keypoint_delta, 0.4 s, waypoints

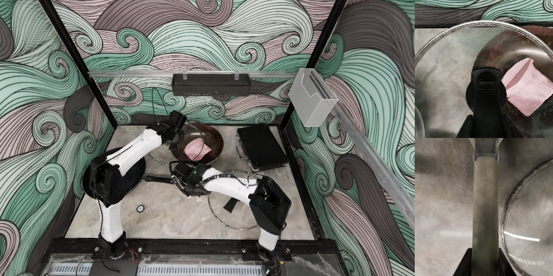R -44 773 355, -1 96 30, 100 -1 9, 26. L -171 678 588, -9 79 61, 100 7 6, 31. Camera 880, -1 76 65, 100 1 0

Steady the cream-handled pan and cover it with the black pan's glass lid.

R500500500526499503474500498 L545510524516496495579503508
